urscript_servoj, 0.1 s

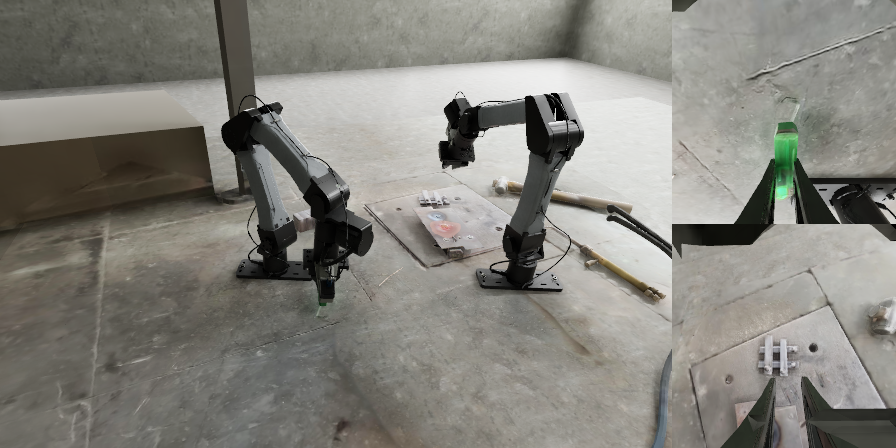R joints 23 88 67 -33 10 16, 380 -177 144, 59 7 -80, 7 -100 -4, 29. L joints -124 73 39 -59 4 48, -103 176 33, -3 8 -100, -15 99 8, 19. Camera -862 96 675, 85 6 -52, 7 -100 0
servoj([0.4090, 1.5398, 1.1692, -0.5799, 0.1673, 0.2876]) # right
rq_move(175) # right
servoj([-2.1649, 1.2733, 0.6866, -1.0341, 0.0631, 0.8314]) # left
rq_move(204) # left

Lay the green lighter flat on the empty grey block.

rq_move(172) # right
servoj([-2.1186, 1.1950, 0.9717, -1.3012, 0.0599, 0.8253]) # left
rq_move(220) # left
